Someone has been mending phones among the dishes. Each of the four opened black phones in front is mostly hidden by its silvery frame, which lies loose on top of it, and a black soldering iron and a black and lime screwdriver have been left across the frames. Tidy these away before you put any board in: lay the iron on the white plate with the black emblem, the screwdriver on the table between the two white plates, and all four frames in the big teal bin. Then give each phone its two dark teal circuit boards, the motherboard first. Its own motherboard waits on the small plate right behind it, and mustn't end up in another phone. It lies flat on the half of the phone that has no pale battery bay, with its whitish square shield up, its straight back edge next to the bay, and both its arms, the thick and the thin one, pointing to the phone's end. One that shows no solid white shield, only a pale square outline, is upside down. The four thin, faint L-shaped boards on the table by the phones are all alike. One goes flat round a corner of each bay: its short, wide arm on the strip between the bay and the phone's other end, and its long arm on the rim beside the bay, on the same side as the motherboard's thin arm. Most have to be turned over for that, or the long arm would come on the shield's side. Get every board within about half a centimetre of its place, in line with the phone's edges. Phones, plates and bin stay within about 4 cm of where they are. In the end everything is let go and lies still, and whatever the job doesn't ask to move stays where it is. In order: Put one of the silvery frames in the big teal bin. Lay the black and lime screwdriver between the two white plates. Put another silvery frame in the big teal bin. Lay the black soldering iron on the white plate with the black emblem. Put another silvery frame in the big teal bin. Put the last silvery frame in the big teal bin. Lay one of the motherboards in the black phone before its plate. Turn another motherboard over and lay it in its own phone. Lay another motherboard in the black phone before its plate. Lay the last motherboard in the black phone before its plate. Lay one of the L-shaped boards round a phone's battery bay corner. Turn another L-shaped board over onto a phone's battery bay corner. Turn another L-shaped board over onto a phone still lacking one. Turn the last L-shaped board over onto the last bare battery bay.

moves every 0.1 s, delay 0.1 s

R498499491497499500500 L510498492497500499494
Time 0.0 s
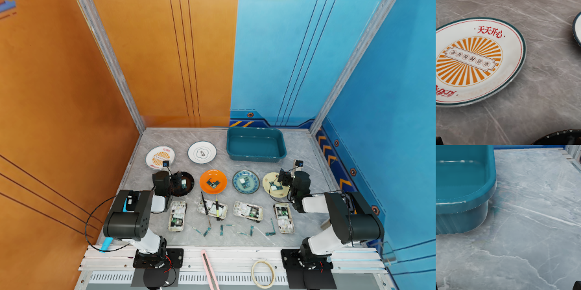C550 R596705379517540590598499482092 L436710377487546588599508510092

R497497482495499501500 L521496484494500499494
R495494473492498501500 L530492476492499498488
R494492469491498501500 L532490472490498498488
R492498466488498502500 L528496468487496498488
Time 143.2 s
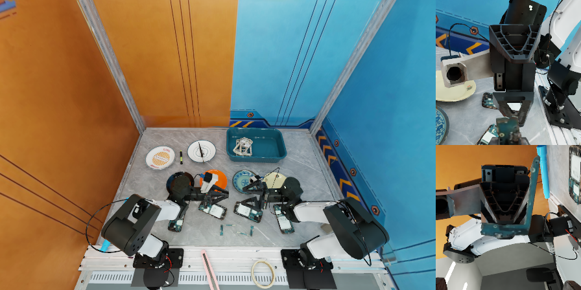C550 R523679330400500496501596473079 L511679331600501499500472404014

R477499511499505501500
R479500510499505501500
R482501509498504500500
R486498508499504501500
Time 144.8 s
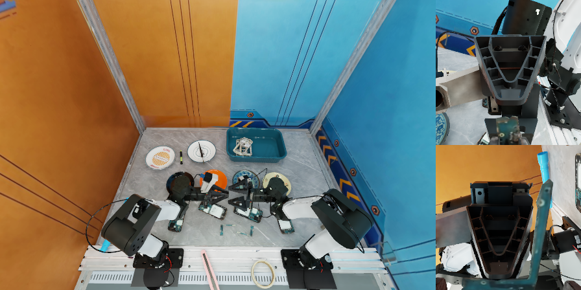C550 R511680332400501500501596471079 L511679332600501500500472404014

R499497501
hold
hold
hold
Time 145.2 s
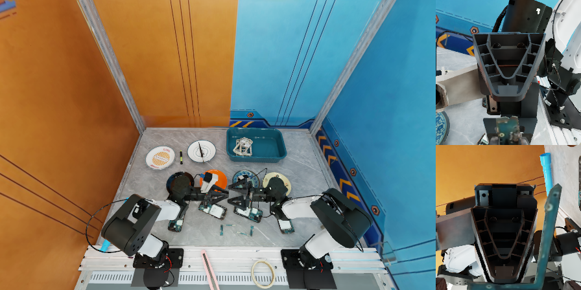C550 R510679333400500501499596471079 L511679332600501500500472404014

hold
hold
R500501499500500500461
R500501500500500500461
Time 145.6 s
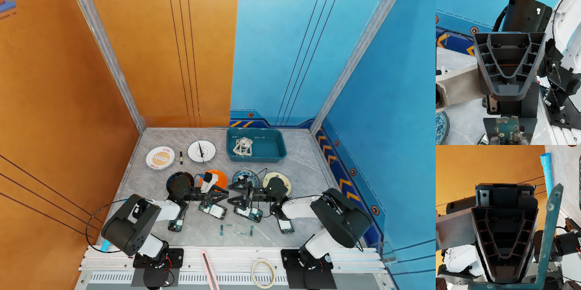C550 R510679333400500501499596471070 L511679332600501500500472404014

R500501500500500500480
R500501500500500500494
R500501500500500500494
R500501500500500499494
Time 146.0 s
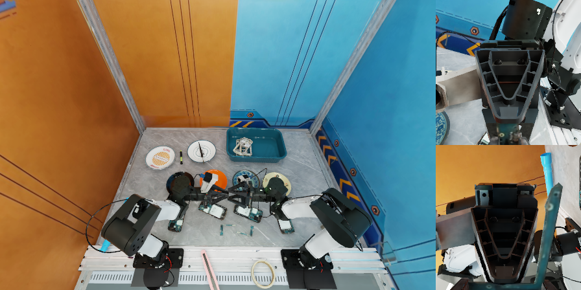C550 R510679333400499501499596471047 L511679332600501500500472404014

R500501500500500499504
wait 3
L500500500500500500514
L500500500500500500514
L500500500500500500509
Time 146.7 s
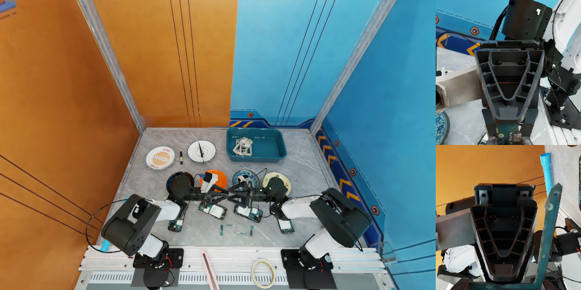C550 R510679333400500501500596471047 L511679332600501500500472404022

R501498499
R501497499
R501496499
R509496499 L493500500
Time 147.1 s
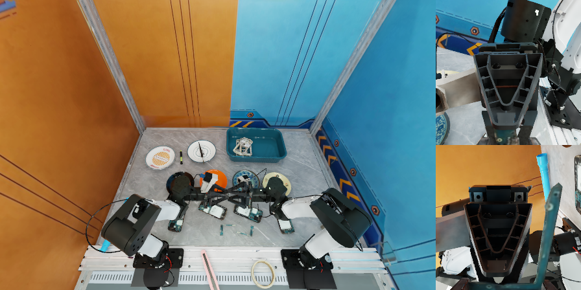C550 R510680333400501501501596470047 L511679332600501500500472404027

R518497499 L485500500
R521502498504496497500 L471501500498498502500
R522509497506492492500 L461504499496497504500
R515513494505490490500 L466506497495498505500
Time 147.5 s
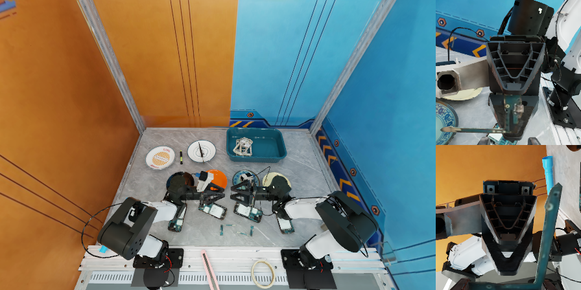C550 R514677334400501501500597475047 L505677333600501504504473404027

R505515493507487487500 L470512497490495509500
R497517492509485484500 L473518497485493513500
R494520492510484481500 L471520500483489515500
R495524490510483480500 L471520503482487516500
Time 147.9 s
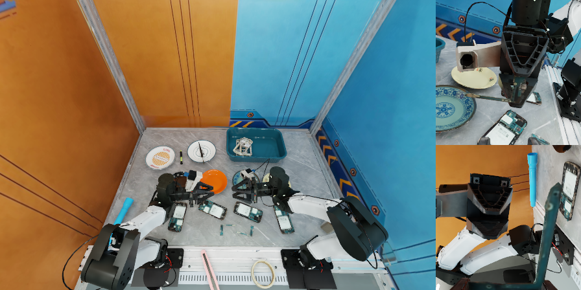C550 R514677335401512493513598488047 L494676334599507514515473405027

R496528487509482479500 L471524503479486517500
R496532484508482478500 L470526503478485517500
R497536485507483476500 L469524501479485517500
R499536485507484476500 L469522500480485517500
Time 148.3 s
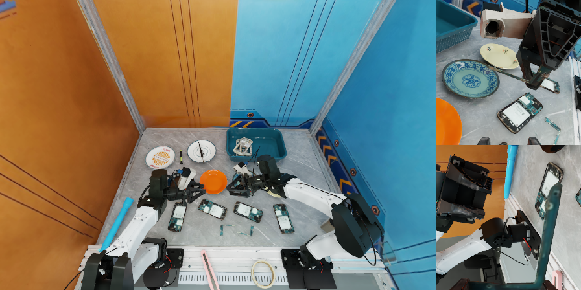C550 R510678335406531482530595509047 L485678337593524528535466413027

R500533487508484476500 L469519499481485517500
R501531488509484476500 L469517499482485517500
R501530489509484476500 L469516498483484517500
R501529489509485476500 L469515498483484516500
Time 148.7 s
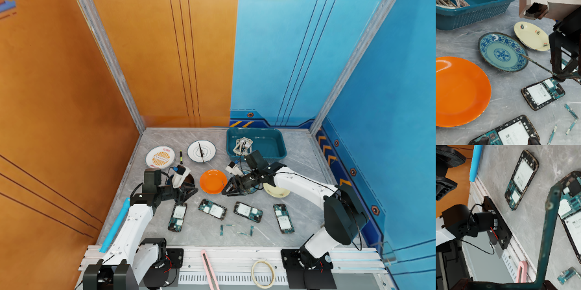C550 R506683334418552475545585529047 L476681339582543538555462426027

R502529490508485476500 L468514499484484516500
R502528491508486476500 L467512500484484516500
R502527493509486476500 L467512500484483516500
R503527493509486476500 L467513500483483516500
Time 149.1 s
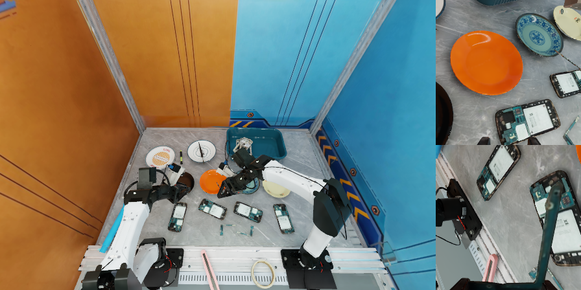C550 R503686333434570473554569549047 L467683341567559545572465440027

R503526493509486476500 L466513500483482515500
R504526494509487476500 L465513501483482515500
R505526495509487475500 L465512501483481515500
R505526495510487475500 L465511501483481515500
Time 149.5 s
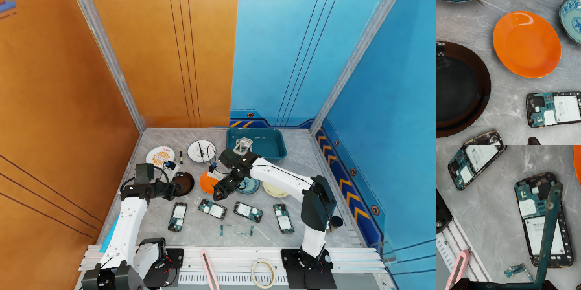C550 R499690333451584477556550567047 L457685343548574547586472456027

R505526496510487474500 L465511500483480515500
R506526495510487474500 L464510500484480515500
R510522496505492479500 L474508498487485510500
R513521496505493480500 L476508497488486509500
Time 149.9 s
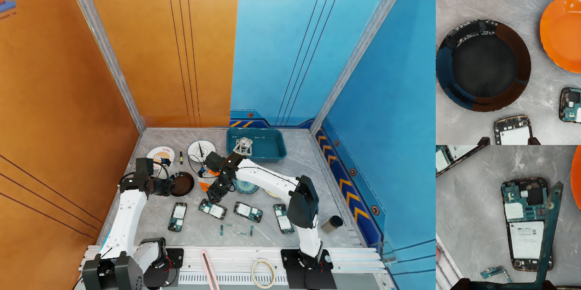C550 R495693333470594486551528581047 L448687345528585545595482474027

R513520497504494481500 L477507497489486509500
R509519498505494482500 L477506498489486509500
R509519495502496485500 L483504498491489506500
R511519494501496485500 L486504497492491505500
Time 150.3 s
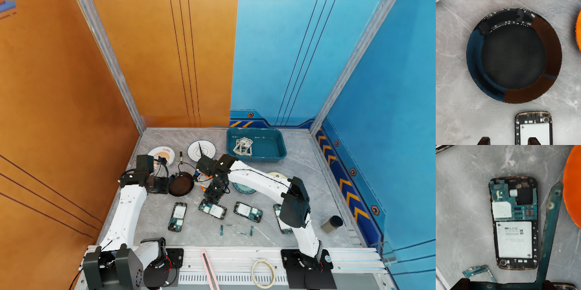C550 R494695333482598493547515587047 L442688346515590541598490486027

R511517496500497486500 L488504496492492504500
R509516497500497487500 L488504497492492505500
R509517496500497487500 L488504497492492505500
R510517495500497486500 L488504497492492505500
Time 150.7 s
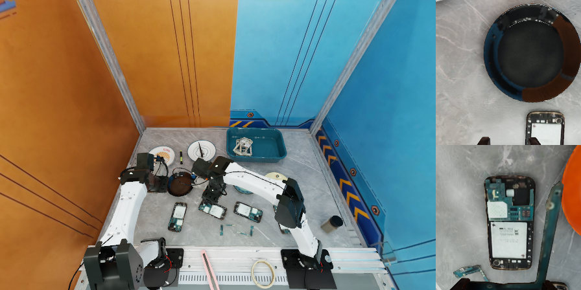C550 R493696334488599498544507590047 L439689346508592539600495492027

R509517495500497486500 L488503496492492504500
R510517495499499488500 L491503496493493503500
R512516494498500489500 L494502495494495502500
R513515495497501490500 L497503495495496501500
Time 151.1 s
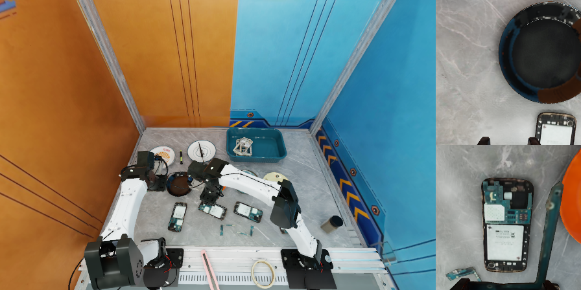C550 R492696334493600502540501592047 L436689347502593536600499497027

R512515495496502491500 L498502495495497500500
R511514495496502492500 L499502495495497499500
R510515495495502492500 L499502496496498499500
R509513495496502493500 L499502496496498499500
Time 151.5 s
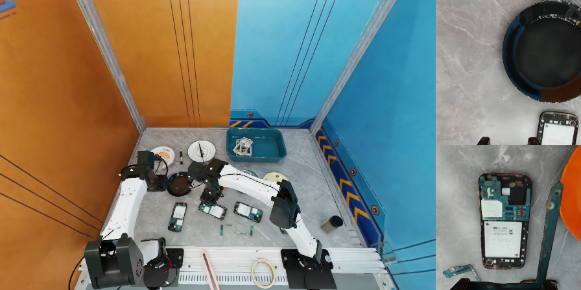C550 R493697333496600502540500592047 L435689347501594535600500499027

R507508496497501496500 L500502497
R504502498 L500501498
R502499498
R502499498
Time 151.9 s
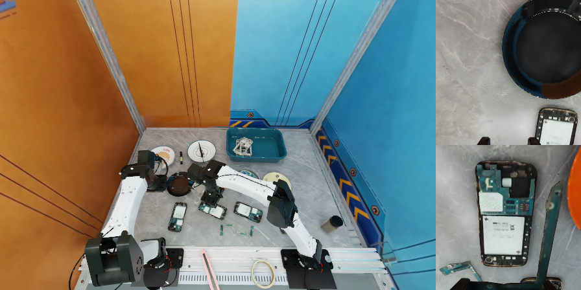C550 R495700333500600499540501592047 L435690346501595532600499500027

R502499499
hold
hold
hold
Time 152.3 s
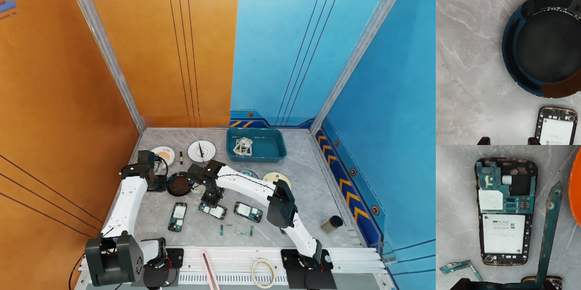C550 R495701332501600499540501591047 L435690346501595532600499501027

R500497501
R499497501
R499497500
R499497500
R499497500
R499497500
R499497500
R499497500
R499498500
hold
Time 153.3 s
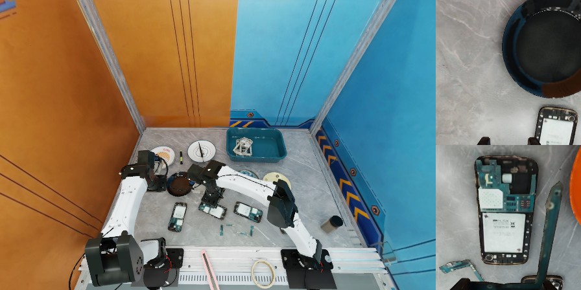C550 R496701332501600499540501591047 L435690346501595532600499501027

hold
hold
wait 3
R506505498
R512509496
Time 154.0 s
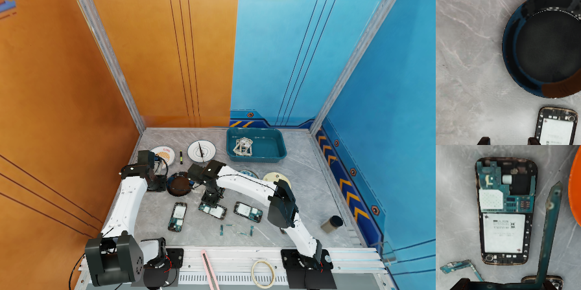C550 R496701332501600499541501591047 L435690346501595532600499501027

R521517493500501500500
R521520494
R519520495502501503500
R509521500502501504500
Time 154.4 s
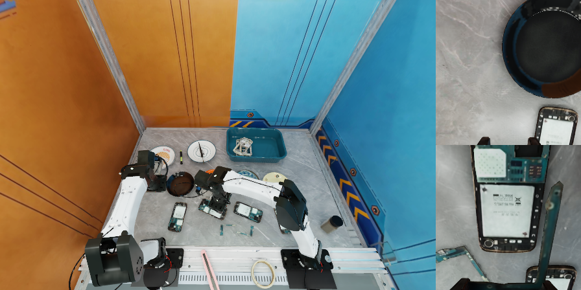C550 R504706327504600497541501591047 L435690346501595532600499501027

R502520504502501504500
R498519506502500503500
R498517505502500503500
R499513504
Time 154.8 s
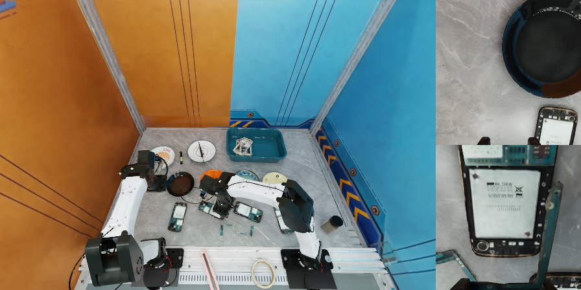C550 R507713327502600498541501591047 L435690346501595532600499501027

R499511504
R499508504
R500508504
R501508503
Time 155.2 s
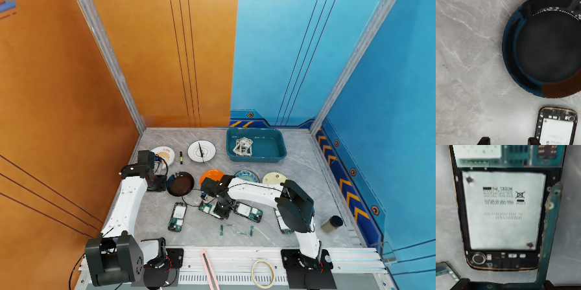C550 R508716326501600498541501591047 L435690346501595532600499501027

R501508503
R500505503
R500502503
R500501503
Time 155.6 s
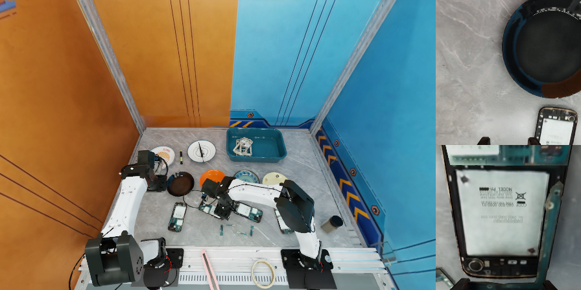C550 R508718326501600499541501591047 L435690346501595532600499501027

R501501503
R501501503
R501501503
R501501502
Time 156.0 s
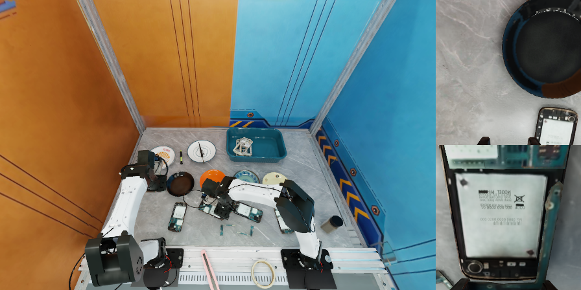C550 R508718327500600499542501591047 L435690346501595532600499501027

hold
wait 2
R501504502500500499506
R501506503
R501508504
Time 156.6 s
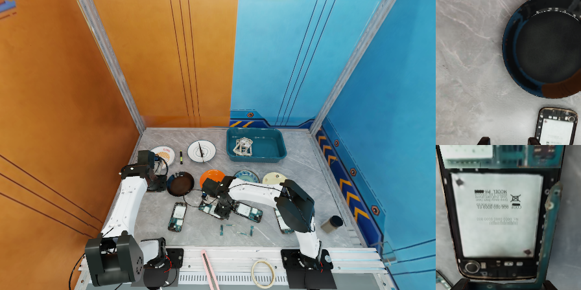C550 R508718327500600499542501591047 L435690346501595532600499501027

R501508502
R501508501
R501508499
R502508499
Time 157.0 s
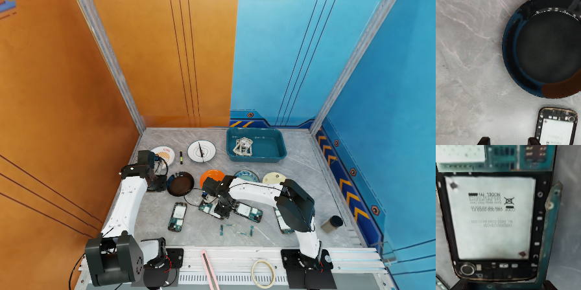C550 R508718328499600499542501591047 L435690346501595532600499501027

R502508499499499498514
R502508499499499498513
R502507499499500498508
R502506499
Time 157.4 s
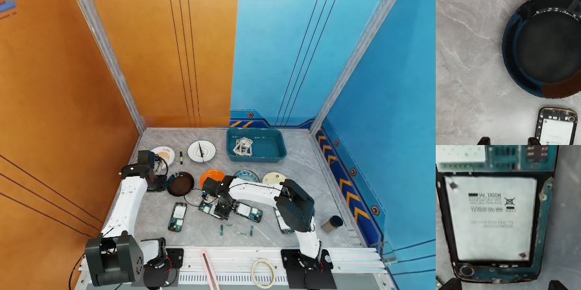C550 R508719328500600499542501591059 L435690346501595532600499501027

R501504499
R500502500
hold
hold
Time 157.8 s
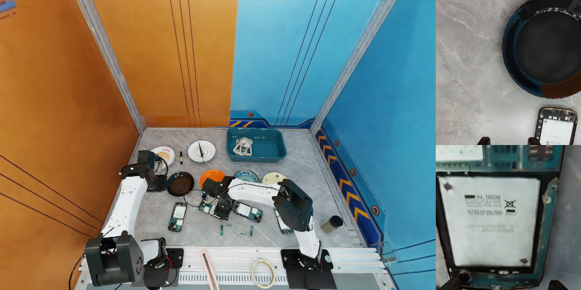C550 R508720328501600499542501591059 L435690346501595532600499501027

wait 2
R499492500
R499486500
R505470496500499500500
R509456493500498501500
R520454485501495501500
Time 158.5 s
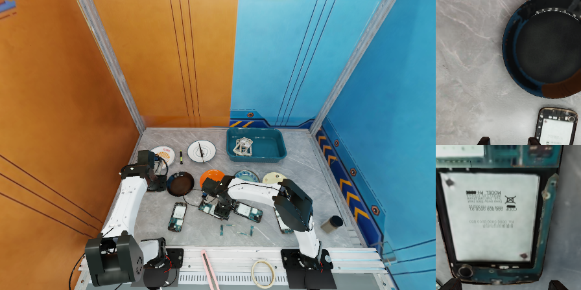C550 R509719327502600498542501591059 L435690346501595532600499501027

R528455479501493502500
R532463475501492502500
R537473473500492500500
R536479472500491500500
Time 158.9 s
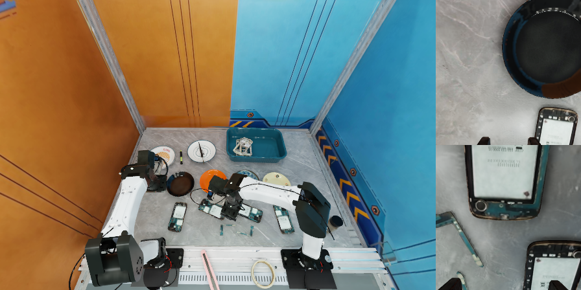C550 R517708323500600499538501592059 L435689346501595532600499501027

R532481473500491500500
R522483480500493501500
R518485484501494501500
R517488485500494500500
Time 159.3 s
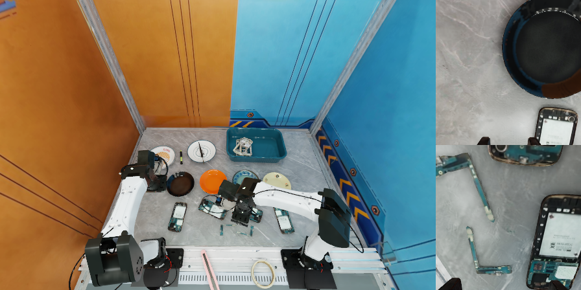C550 R525704317501600499533501595059 L435689346501595532600499501027

R519489484500494500500
R516488485500494500500
R514489487501495501500
R512490488501496500500
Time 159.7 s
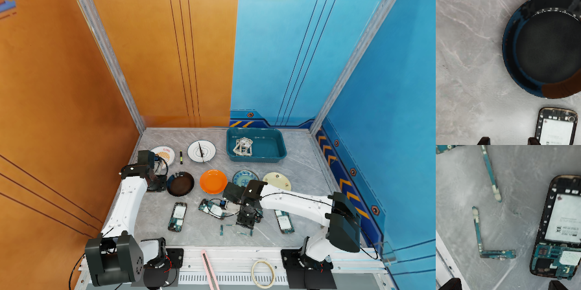C550 R529702313501600499529501596059 L435689346501595532600499501027

R512491489500496500500
R511491490500496500500
R512491490500496500500
R511492491500497500500
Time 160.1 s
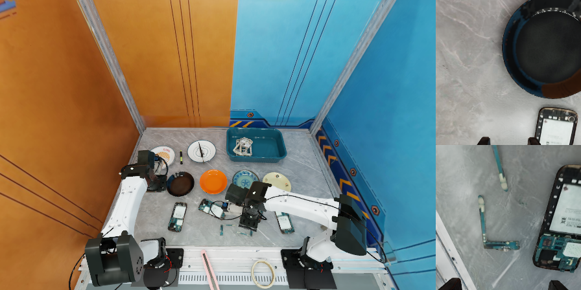C550 R532701311501600499527501596059 L435689346501595532600499501027

R509493492
R507494494
R505495494
R505495495
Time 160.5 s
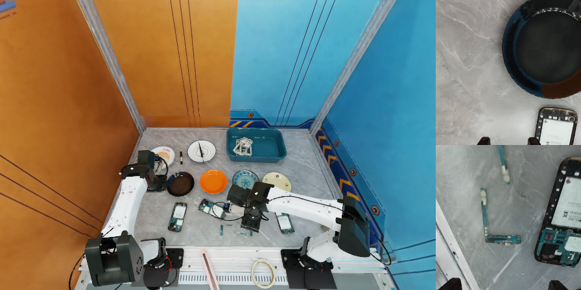C550 R533700310501600499527501596059 L435689346501595532600499501027

R505495495
R504495496
R503497497
R501499499
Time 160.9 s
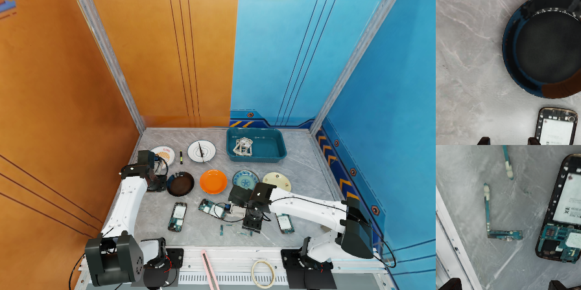C550 R534699309500600499525501597059 L435689346501595532600499501027

hold
hold
hold
R502508500
R504515499
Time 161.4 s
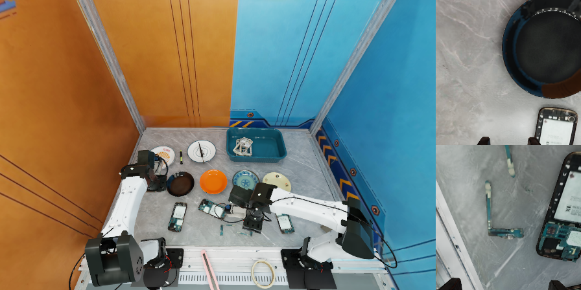C550 R534699309501600499525501597059 L435689346501595532600499500027

R506528499
R504534500502499503500
R501534502502499504500
R496529505503500505500
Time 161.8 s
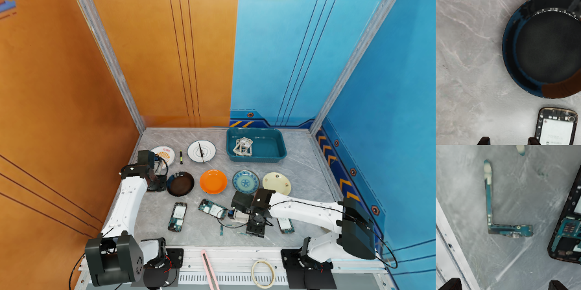C550 R540708306506600496524502597059 L435689346501595532600499500027

R490523507503500506500
R490520508503500506500
R491518507502501505500
R493517506502501503500
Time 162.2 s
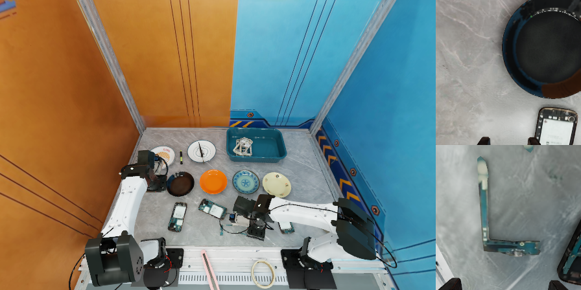C550 R540715306503600498523502597059 L435689346501595532600499500027

R493515505
R494514505
R496514504
R497514504
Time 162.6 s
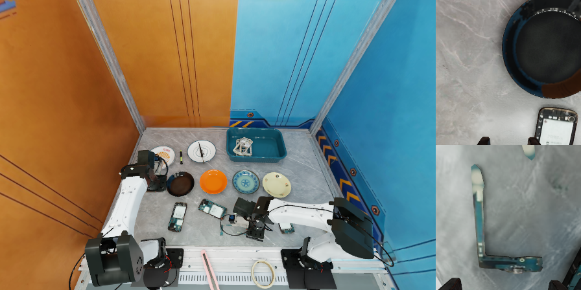C550 R539719307501600499523501597059 L435689346501595532600499500027

R497513504
R496510504
R496507504
R497505504
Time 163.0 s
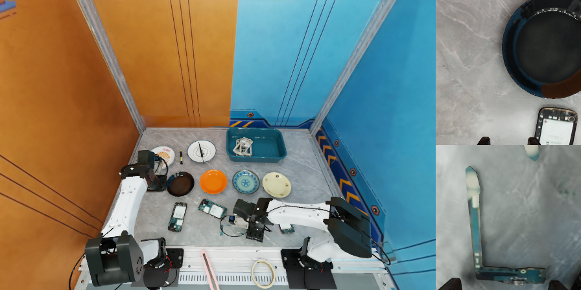C550 R539721307501600499523501597059 L435689346501595532600499500027

R498505503
R499505503
R499505503
R499504502
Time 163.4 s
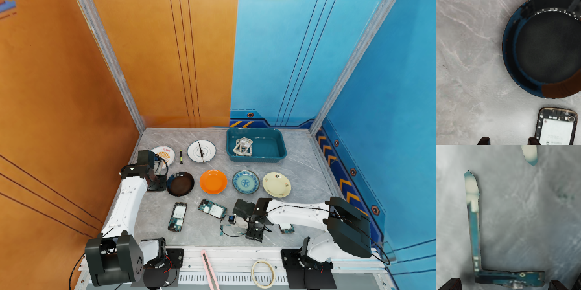C550 R539722307500600499523501597059 L435689346501595532600499500027

R499503502
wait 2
R500500500
hold
R500499500500500500481
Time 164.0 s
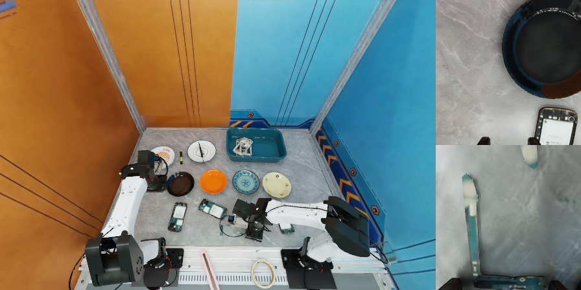C550 R539722307500600499523501597059 L435689346501595532600499500027

R500500501500501500481
R500500501500501500490
R500499500500500500494
R500499500500500500494
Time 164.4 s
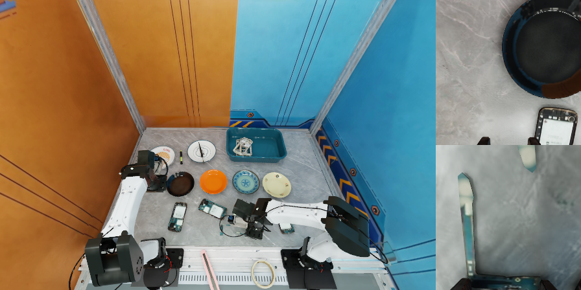C550 R538722307500600499523501597046 L435689346501595532600499500027

R500499500500500500494
R500500500500500500504
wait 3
R500490500 L506499499502503498522
R500482500 L511498498505507496522
R498467502497503503500 L518497497508511493511
R495454505495505507500 L523497494510514491500
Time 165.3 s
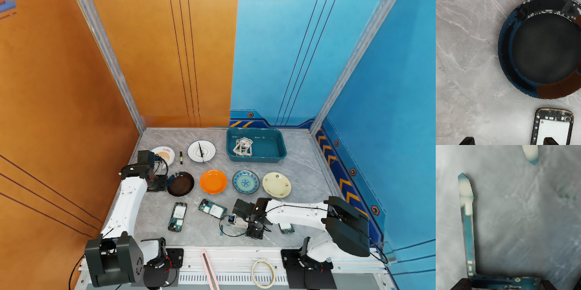C550 R539721307502600498523501597046 L437689346504594534600497498048

R495457505495505508500 L521499495508513492500
R495466503491507511500 L524499496509515491500
R496476500487508513500 L527498497511517490500
R493478503485511517500 L530498495513519488500
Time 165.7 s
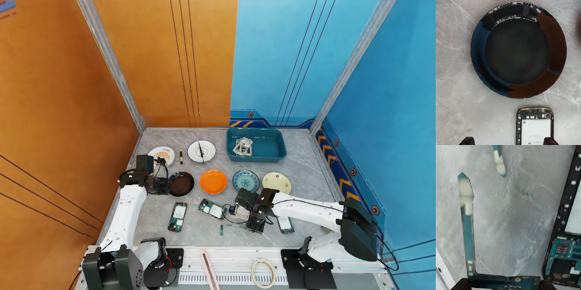C550 R538711311493600495531507595046 L443688344516590541598489486049

R487476504485511520500 L532495495514520488500
R482474505486510523500 L533494496515520487500
R480473505486510524500 L533494497515520487500
R480472506486511525500 L534494496515521486500
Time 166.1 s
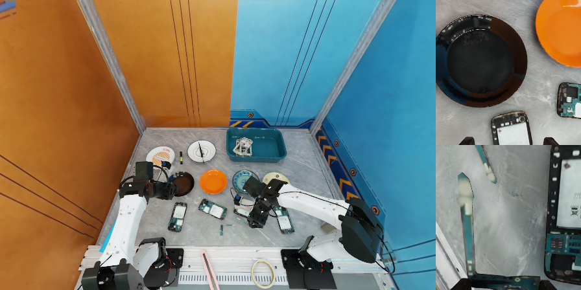C550 R538707313478596483544526586046 L451687342534582547593480468049

R479471507486511526500 L535493497515521486500
R477470508487511526500 L535492496516522486500
R476469509487512527500 L535491496516522486500
R476469509487512527500 L536490495517522486500
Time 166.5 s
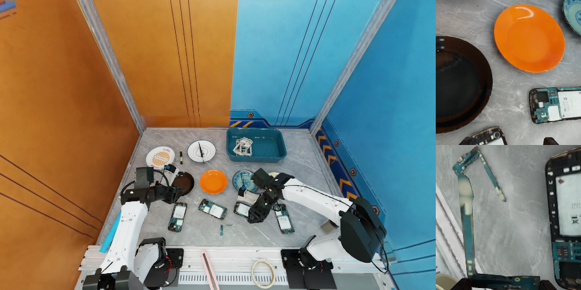C550 R535703316458587474549546574046 L459687341551571548583473451049

R478470510486513526500 L537489494517522486500
R479471509486513526500 L537489493518522486500
R480473508485513526500 L536488494518522485500
R482474507484513526500 L535488494518522485500
